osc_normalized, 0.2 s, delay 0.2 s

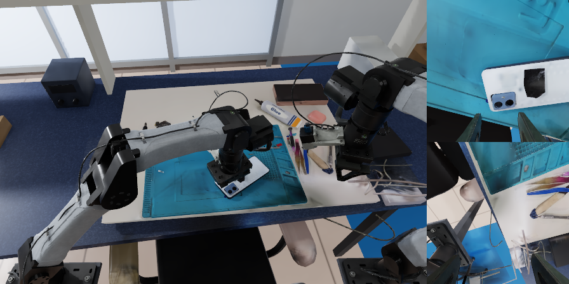R 209 -292 185, -2 -1 -100, 96 -26 -1, 82. L 240 -28 63, 9 -1 -100, 48 -88 5, 42. Camera -157 19 710, 64 -1 -77, -1 -100 0

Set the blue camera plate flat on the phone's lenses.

[0.000, 0.000, 0.000, 0.000, 0.000, 0.000, -0.79, 0.003, 0.136, 0.048, 0.075, -0.093, -0.125, 0.10]
